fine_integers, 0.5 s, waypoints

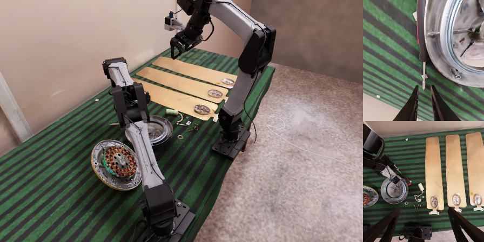R 276 -275 315, 48 1 -88, 0 -100 -1, 95. L 432 -71 68, 8 -10 -99, -65 75 -13, 25. Camera -240 488 700, 43 -65 -63, -83 -56 0
27614,-27523,31521,-30375,33,-7792,9460,43231,-7128,6790,-10783,28985,-1829,2521

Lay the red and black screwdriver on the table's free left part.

27612,-27519,31522,-30373,33,-7791,9460,43573,-8062,2073,-10573,29169,-1703,2418
